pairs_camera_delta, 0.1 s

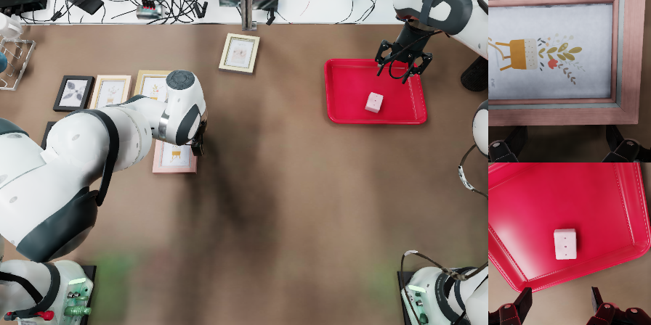R 454 -264 962, -8 60 80, 92 35 -16, 72. L -147 -74 1070, 1 36 93, 0 -93 36, 89. Camera 973, -3 -36 -93

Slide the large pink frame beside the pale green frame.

R: position x=+0 y=+0 z=+0 grip=+1 | L: position x=-29 y=+3 z=-1 rotation rx=-0.3 ry=+1.0 rz=+1.8
